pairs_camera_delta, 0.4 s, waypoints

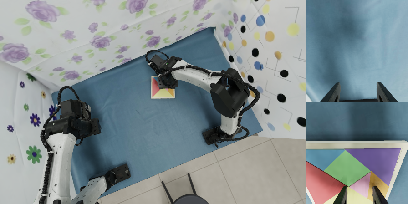R 75 -90 816, 1 20 98, 100 -1 -1, 36. L -281 129 693, 0 20 98, 96 -26 5, 52. Camera 807, 0 -19 -98

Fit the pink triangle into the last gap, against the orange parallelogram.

R: position x=+0 y=-5 z=-25 rotation rx=+0.1 ry=-0.1 rz=+0.0 grip=+1 | L: rotation rx=-0.1 ry=+0.0 rz=+0.0 grip=+1
